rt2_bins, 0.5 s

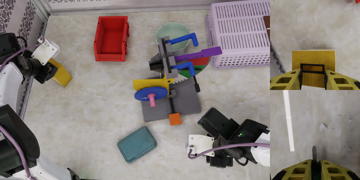R 137 -108 46, -2 22 -97, 100 -4 -3, 8. L 409 441 126, 52 -6 -85, -53 -81 -27, 27. Camera -2 15 853, 40 14 -91, 6 -99 -13

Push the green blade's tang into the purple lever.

0 137 133 142 150 129 106 255 123 129 148 128 126 128 181
